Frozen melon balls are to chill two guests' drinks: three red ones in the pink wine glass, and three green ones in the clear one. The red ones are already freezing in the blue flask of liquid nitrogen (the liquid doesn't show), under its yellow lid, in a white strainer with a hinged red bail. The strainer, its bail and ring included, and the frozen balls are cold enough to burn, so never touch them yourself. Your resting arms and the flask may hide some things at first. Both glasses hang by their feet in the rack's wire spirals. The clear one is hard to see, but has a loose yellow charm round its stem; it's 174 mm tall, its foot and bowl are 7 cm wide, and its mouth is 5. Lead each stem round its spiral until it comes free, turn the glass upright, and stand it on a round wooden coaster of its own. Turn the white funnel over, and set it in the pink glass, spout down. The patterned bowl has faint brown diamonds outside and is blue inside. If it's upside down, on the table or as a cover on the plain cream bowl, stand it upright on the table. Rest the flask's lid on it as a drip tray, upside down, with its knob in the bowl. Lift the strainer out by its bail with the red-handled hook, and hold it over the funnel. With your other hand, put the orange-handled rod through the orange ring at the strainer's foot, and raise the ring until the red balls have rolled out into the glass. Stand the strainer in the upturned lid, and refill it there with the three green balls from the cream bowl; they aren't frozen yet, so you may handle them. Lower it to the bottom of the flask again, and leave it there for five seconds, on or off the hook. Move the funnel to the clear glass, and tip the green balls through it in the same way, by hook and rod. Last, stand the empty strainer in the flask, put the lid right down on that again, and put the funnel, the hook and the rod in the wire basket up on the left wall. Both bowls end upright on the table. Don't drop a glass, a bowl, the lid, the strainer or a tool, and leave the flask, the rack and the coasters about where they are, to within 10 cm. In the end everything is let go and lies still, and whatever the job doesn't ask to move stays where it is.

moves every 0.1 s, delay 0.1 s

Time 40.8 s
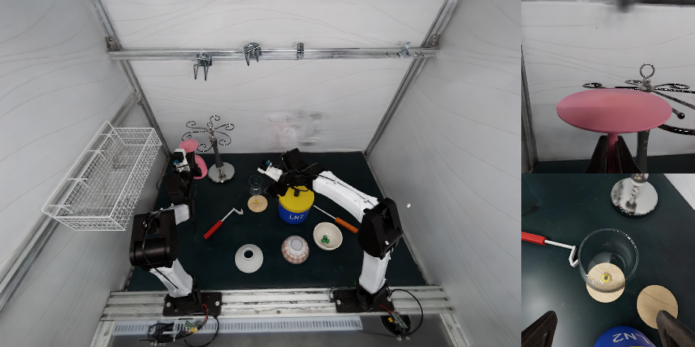C550 R511679386439573530542498591092 L434653411506475597600500494007

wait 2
R495490500498501505500 L501499489
R490480500496503510500 L503497479
R481464498492505519500 L506493466500500496493
R474453496489507526500 L509481457501500493493
R471444495487509531500 L507468460500498483493
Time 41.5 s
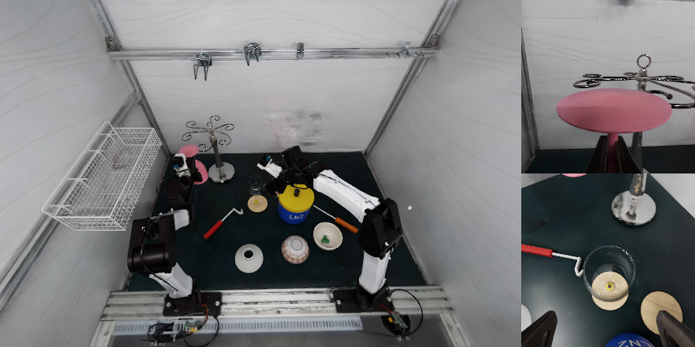C550 R507672386431566530546509588092 L435655403505479598600497495007

R470438495487509534500 L507456468499498473493
R470434495488510536500 L504449472499496466493
R469433495488510537500 L499453473497495462493
R468440493487509537500 L495461470496494460493
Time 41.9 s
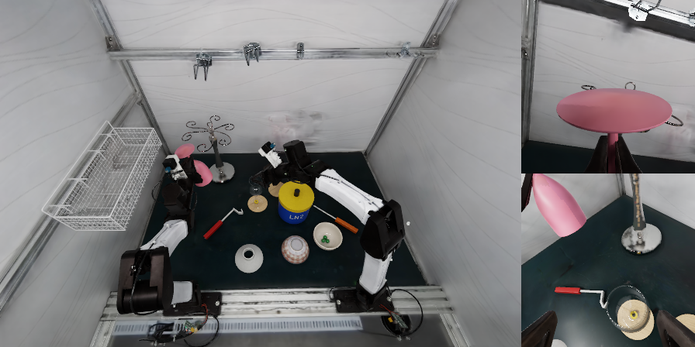C550 R499656388417545533550534580092 L439640392497477597595471496007

R468449493486509536500 L492469466496493459493
R470456495485509535500 L492480467497494459493
R472458497486510536500 L492485472499494459493
R473458499487512536500 L494491483502494460493
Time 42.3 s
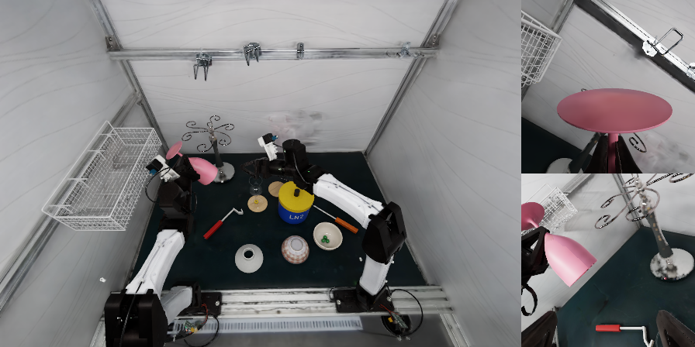C550 R489643385408521535540560569092 L438630382484482597577436501007

R475460501487513536500 L496492491504494460493
R479467503488512532500 L498493500508495461493
R483478506489511527500 L498492506512495461493
R490496510491509517500 L501494512516495461493
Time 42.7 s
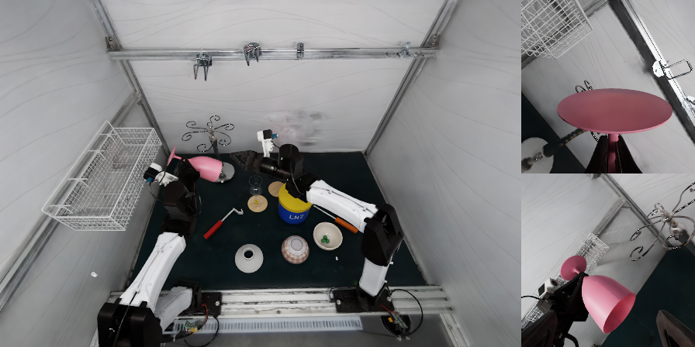C550 R483629383409497541524576561092 L439631382475487596553415502007

R494508511493507509500 L504493514519496461493
R497513509495505504500 L505489512523496461493
R497514507497504501500 L505485509526496461493
R496517505497503499500 L506485507528496460493
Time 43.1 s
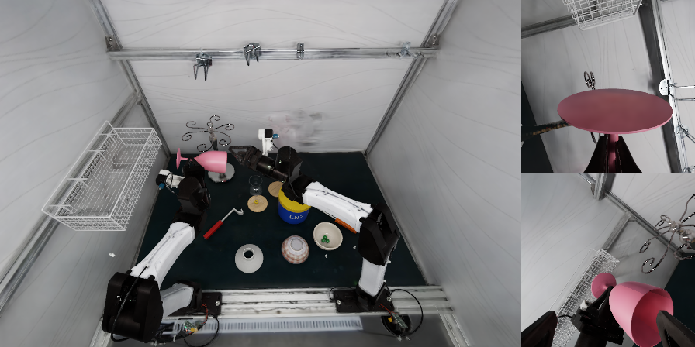C550 R482626385412488545517581556092 L442638389465489593516402494007

R496518505497503498500 L508486505528497460493
R495518504498502498500 L506487502526497464493
R496515502 L504486500524497469493
R498508501 L500482497519498478493
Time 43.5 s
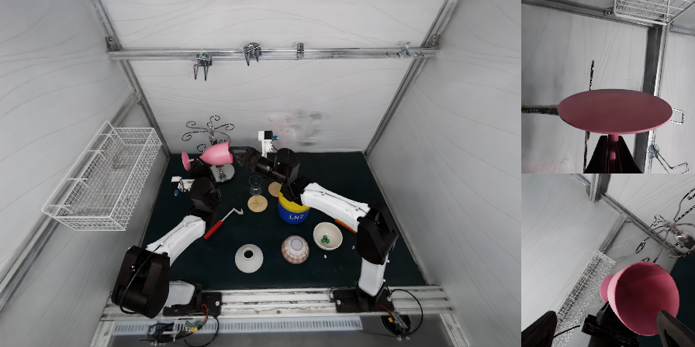C550 R481630386413490547520582553092 L446642392458485590485404477007

L498480496514498486493
R501495499 L498479495510499492493
R500496499 L500480496508500495493
R501496499 L501483497506500497493
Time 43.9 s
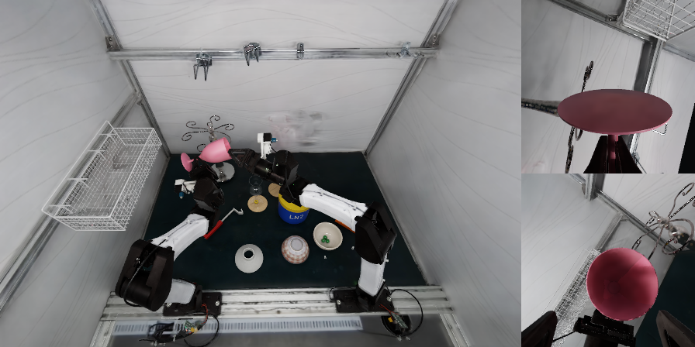C550 R480631386413491548520582553092 L445641392454483587477408470007

R501497499 L501483498506501497493
R501497499 L501486498505501498493
R500497499 L501490498503500499493
R500497499 L501495498
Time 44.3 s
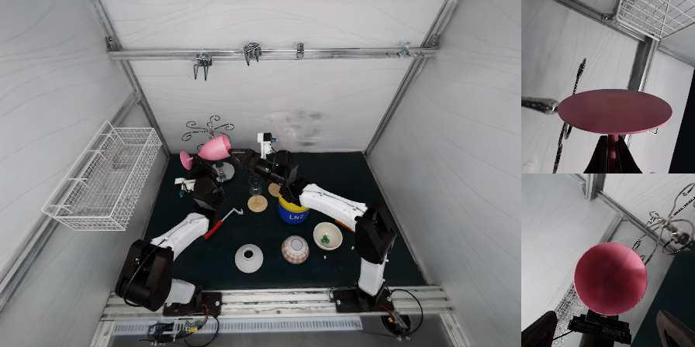C550 R480631386413490548520582553092 L445637391454480587474410466007

R500497499 L501496499
R500497499 L499498499
R500497499 L499498499
R500497499
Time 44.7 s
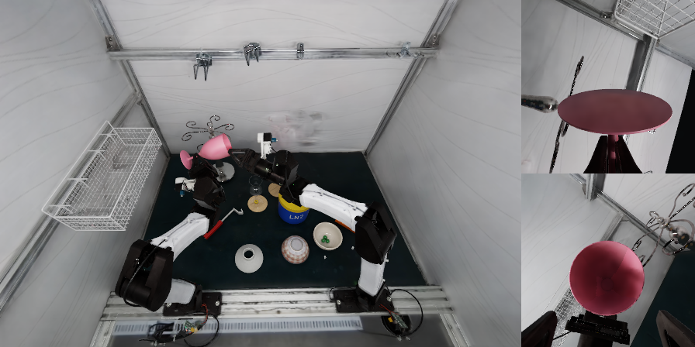C550 R480631386413490548520582553092 L445637391454480587474410465007

R500497499
R500497499
R501497499
R500498499
R500497499
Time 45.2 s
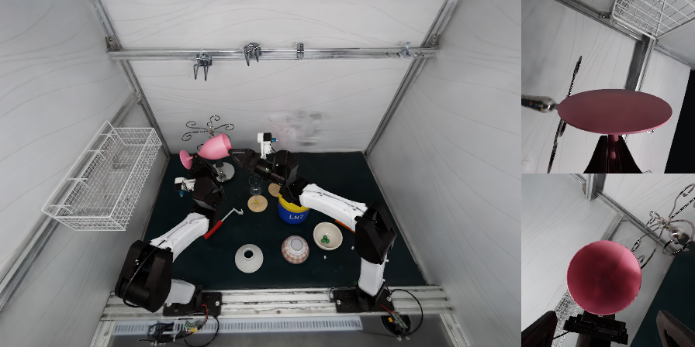C550 R480631386413490548520582554092 L445636391454479586474410465007

R500498499
R501498499
R500498499
R500498499
R501498500
R501498500
R501498500
R491497504
R481496508
R482498507
R486514508497500498500
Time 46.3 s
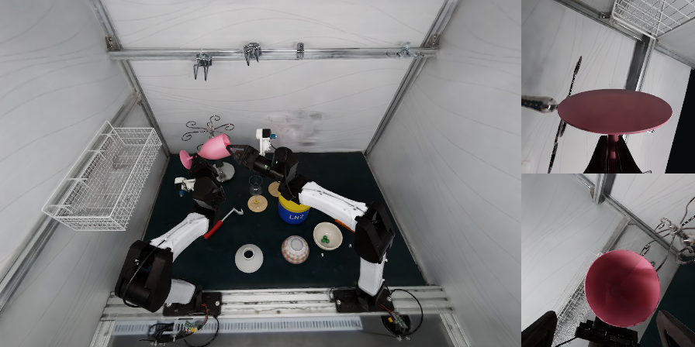C550 R478623386413484546516580558092 L445636391454480586474410465007

R492528509495501495500
R494528510495502495500
R495524510495502496500
R496522509496502497500
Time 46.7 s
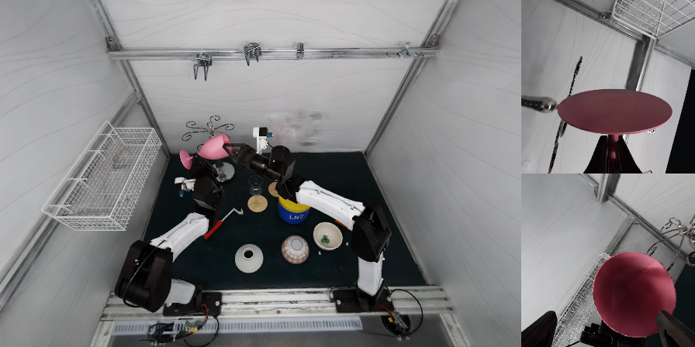C550 R477625386412486546517581556092 L445636391454480586474410465007

R493519510497501497500
R490514509497500498500
R485509509 L502498500
R483503508 L502498500
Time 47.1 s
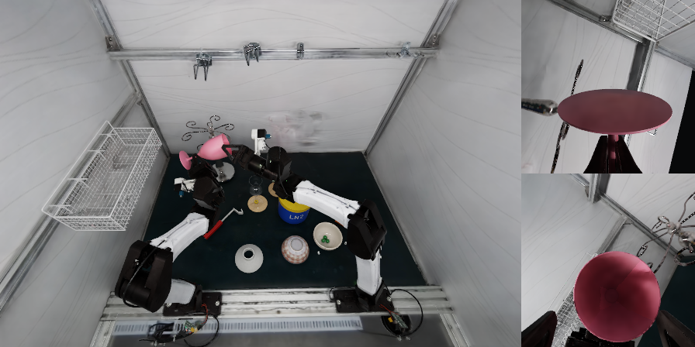C550 R475629389413489548520582554092 L445637391453481586475409466007

R487497504 L502498500
R489495502
R490496502
R490496503
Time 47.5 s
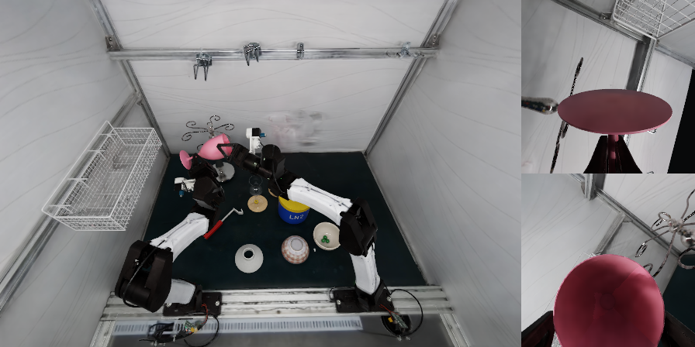C550 R470629391413490548520582554092 L445637391454480586475410466007

R490499503
R493500502
R493500502
R493499503
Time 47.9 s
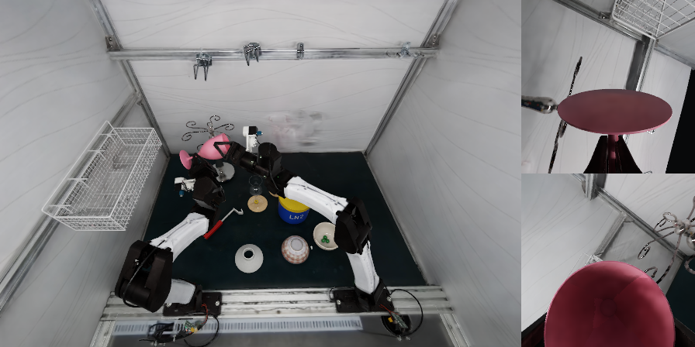C550 R468629393412490547520582554092 L445636391454480586474410465007

R492497503
R494498501
R497500500
R499500499500500500494
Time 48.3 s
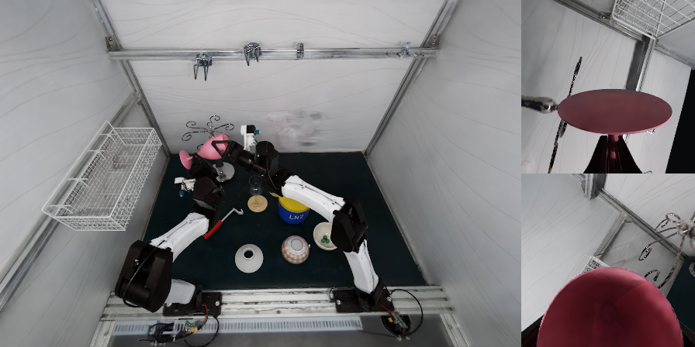C550 R466629393412490547520582554092 L445636391454480586474410465007

R499499500500501500494
R499499500500501500488
R499499500500500500488
R499498499500500501488
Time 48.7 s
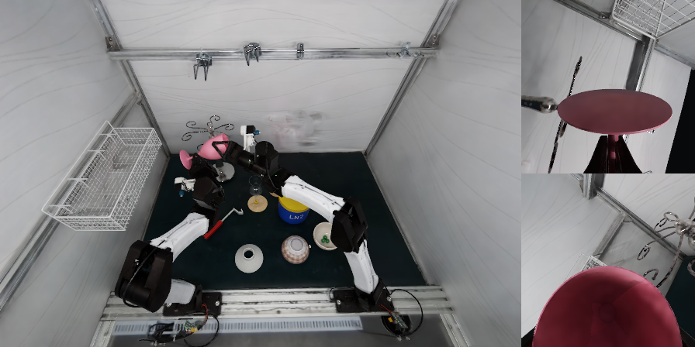C550 R466629394413491548521582553080 L445636391454479586474410465007

R499498498500499501488
R499498499500500501494
R499498499500500501494
R499498499500500501494
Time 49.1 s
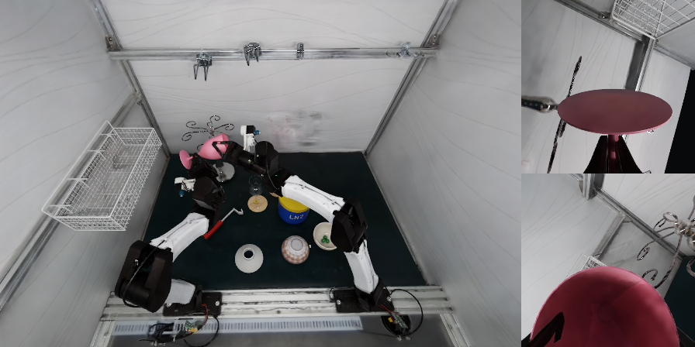C550 R466629394413491548521582553080 L445636391454479586474410465007

R499498499500500501504
R499498499
R499498499
R499498499
R500498499
R500498499
hold
hold
R500498499
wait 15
L500502501500501500525
L500502501500501500525
L500502501500500500519
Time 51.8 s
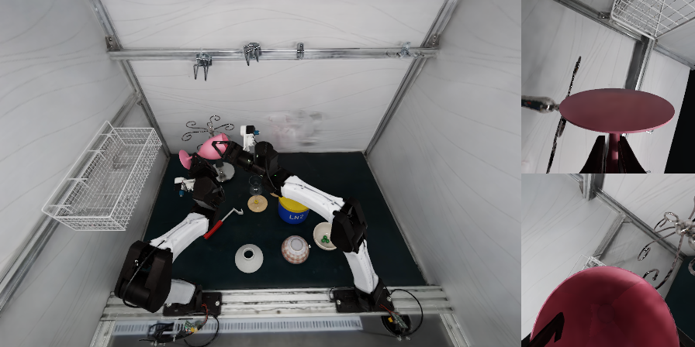C550 R465628393413490548519583552080 L445636391455479587474410465031

R503502503 L499502500
R503502503 L499502500
R503502503 L499502500
R503502503 L499502500499499500509
R502502502 L499502500499499500509
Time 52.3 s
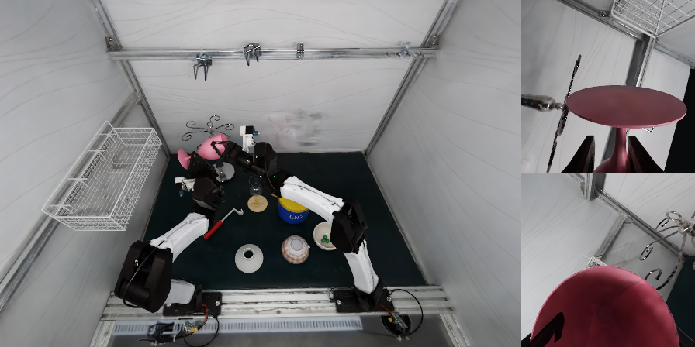C550 R465628393413490548519583552080 L445636391455479587474410465034

R501502502 L499502500500499500505
R501501501 L499502500
L499502500
hold
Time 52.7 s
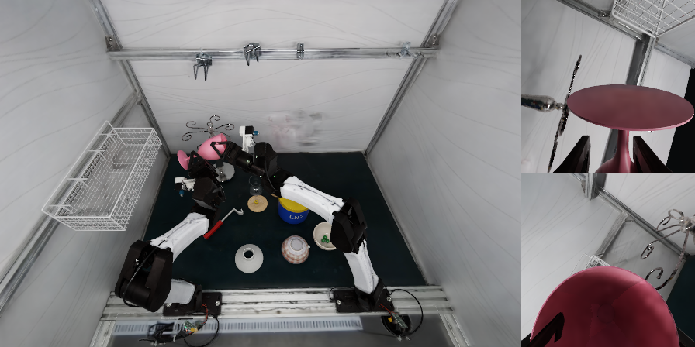C550 R465628392413490548519583553080 L446636391455479587474410465039

L502502489
L506504478
L513506466
L516502457501499501500
